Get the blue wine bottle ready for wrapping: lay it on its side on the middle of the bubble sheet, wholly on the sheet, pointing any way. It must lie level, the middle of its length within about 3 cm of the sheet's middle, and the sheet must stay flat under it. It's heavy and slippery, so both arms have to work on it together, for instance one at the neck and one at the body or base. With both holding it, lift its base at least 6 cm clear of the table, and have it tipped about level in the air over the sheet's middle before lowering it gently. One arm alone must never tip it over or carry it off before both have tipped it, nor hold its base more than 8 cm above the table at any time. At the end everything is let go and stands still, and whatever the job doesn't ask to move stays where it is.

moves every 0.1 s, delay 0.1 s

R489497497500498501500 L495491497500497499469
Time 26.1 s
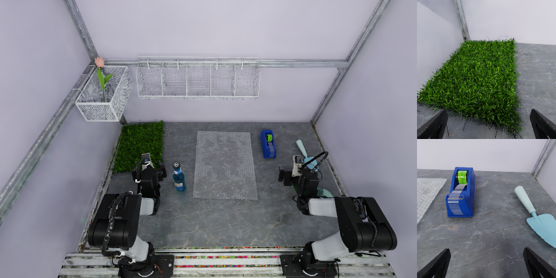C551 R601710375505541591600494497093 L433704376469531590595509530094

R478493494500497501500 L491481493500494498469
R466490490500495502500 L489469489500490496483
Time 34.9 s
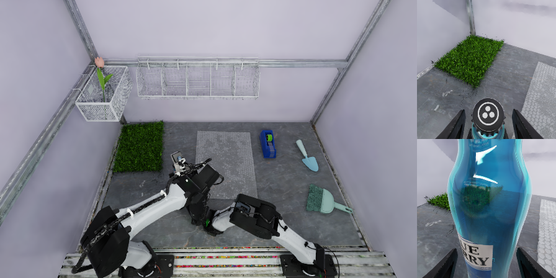C551 R470715357448506585585499552076 L470679357453541578586501551054

hold
R500500500500500500460 L499500500500500500460
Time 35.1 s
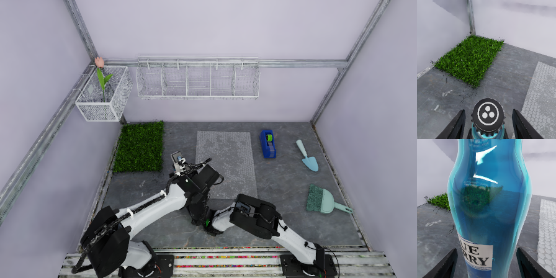C551 R470715357448506585585499552076 L470679357453541578586501551054

R500500500500500500460 L499500500500500500460
R500500500500500500460 L500500500500500500465
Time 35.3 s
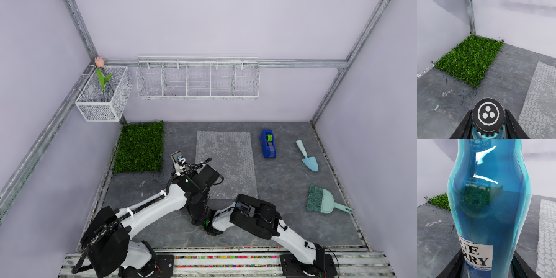C551 R470715357448506585585499552056 L470679357453541578586501551035

R499500499499499500460 L500500500500500501473
R499500499499499500460 L500500500500500501473
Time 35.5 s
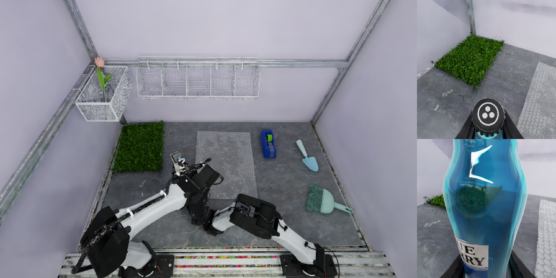C551 R470715358449506586586499551050 L470680357453541578586501551028

R499500499500499500460 L500500500500500501473
hold
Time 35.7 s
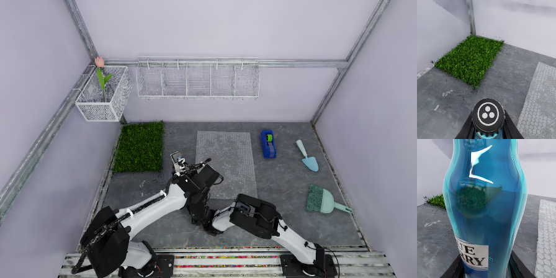C551 R470715358449506586586499551050 L470680357453541578586501551028

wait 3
R500488499 L500488500
R500477499 L500476500
R504455500497500496490 L501455504498501497490
R509435501494501493490 L502434508496501493490
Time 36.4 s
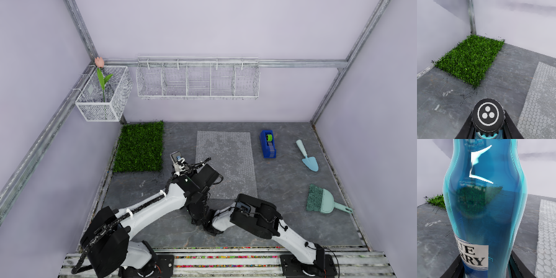C551 R470713357448507585585499552050 L470678357453542577586501552028

R520439505491502487490 L505439516492503488490
R529455508489503481490 L509456521490503483490
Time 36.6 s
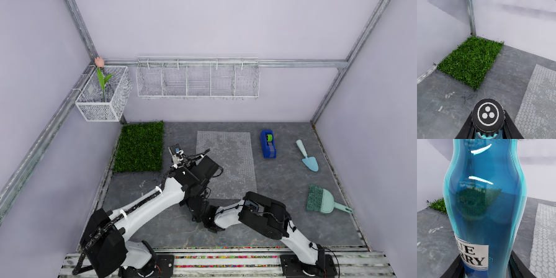C551 R471703358449511585586498551050 L470668359454546576586500551028

R538481510486503477490 L515485525487503479490
R543496511485503476490 L519502528486503477490
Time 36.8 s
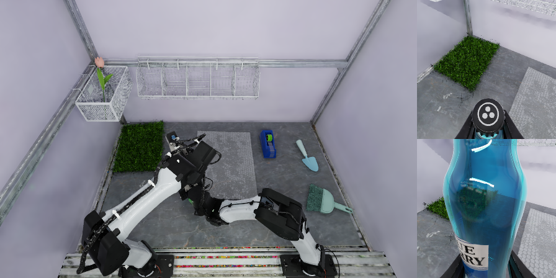C551 R475696360451520585586493551050 L471661362459553574586496551028

R546500512486502475490 L522509528487503476490
R548498513487502474490 L524509528488503475490
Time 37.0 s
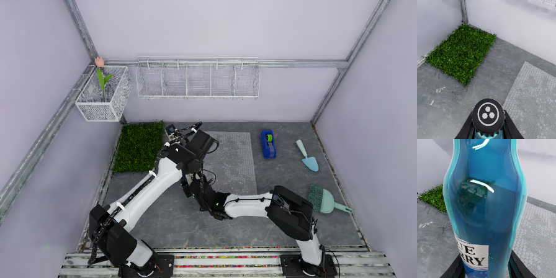C551 R481696361454532583585489552050 L473663367465563569585491551028

R549495514488501473490 L525508527490502474490
R549492516489499473490 L525507527491500473490
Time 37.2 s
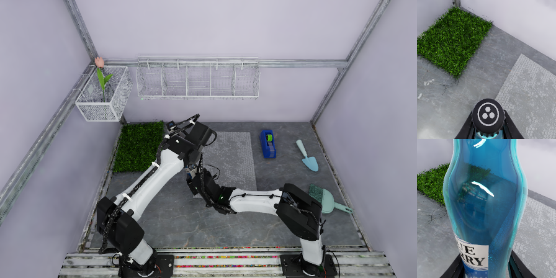C551 R486698363458541581584485552050 L475665371471570565585487552028

R550491518490497473490 L526508526491498473490
R552491519490496473490 L529510526491497473490
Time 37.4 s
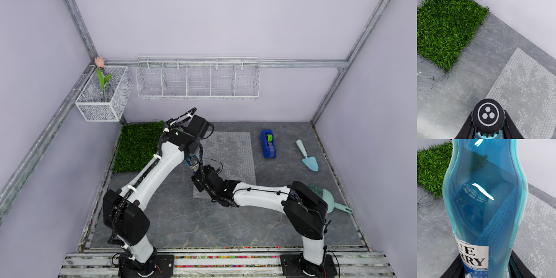C551 R493699366464554576581477554050 L478669376482579558582479554028

R552491519490495473490 L530512525491496473490
R552491518490494473490 L531514524490496473490
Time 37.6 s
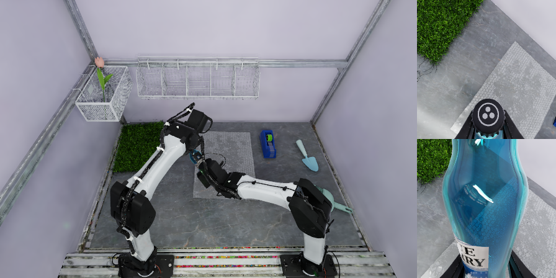C551 R500700369470563571577472558050 L481673381490584553578473557028

R550491517490493474490 L531515522489495473490
R549491518489492475490 L532517521489494473490
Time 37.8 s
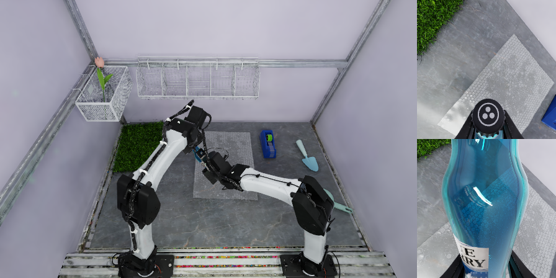C551 R507700372476571566571467562050 L485677385498588547572468562028

R546493519488492476490 L531520520488493474490
R542496519488491477490 L529523520487493475490
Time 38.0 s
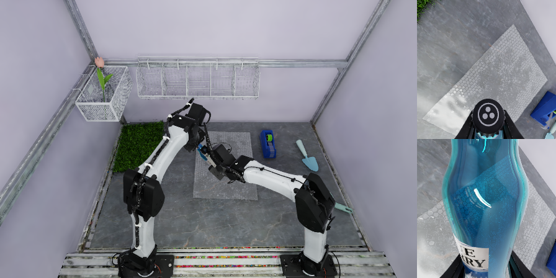C551 R515700375483578560564463567050 L489681388508591541565464567028

R540498519487492478490 L530525519487493476490
R540498518487492478490 L532526518486493476490
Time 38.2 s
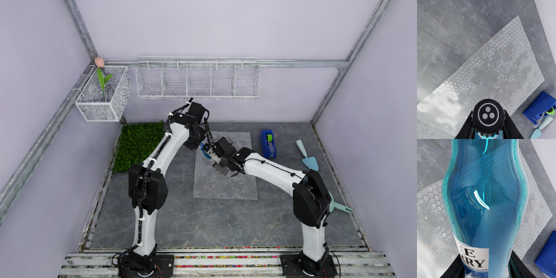C551 R520702378489584553557462573050 L492686392516592535558463572028

R529494511491494484490 L525515511491496482490
R527493509492495485490 L524512509491496483490
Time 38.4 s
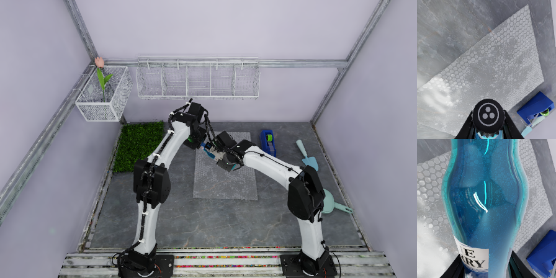C551 R525704381496589546550462578050 L495692395523593529552464577028

R525491507492495486490 L522510507492496484490
R525491511493495486490 L522510510493496483490
